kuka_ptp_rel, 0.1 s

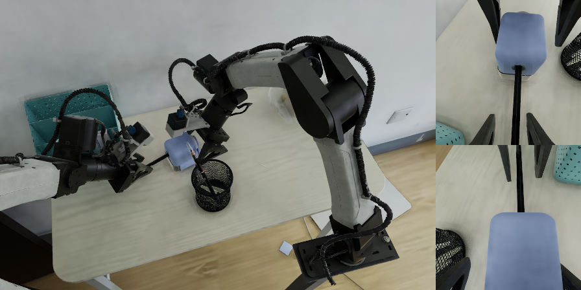R joints 25 123 84 -50 -44 -82, 306 -33 48, -29 64 -72, 94 34 -8, 85. L joints -26 91 38 1 28 31, 286 82 57, 28 -66 -70, -92 -40 1, 34. Camera -122 2 740, 52 -13 -84, -23 -97 0

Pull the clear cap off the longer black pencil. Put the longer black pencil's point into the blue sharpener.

R: PTP_REL {A1 -0.05, A2 -0.10, A3 -0.05, A4 0.17, A5 0.07, A6 0.09}
R: GRIP(84.7)
L: PTP_REL {A1 0.12, A2 -0.02, A3 0.07, A4 -0.09, A5 -0.02, A6 0.06}
L: GRIP(35.3)
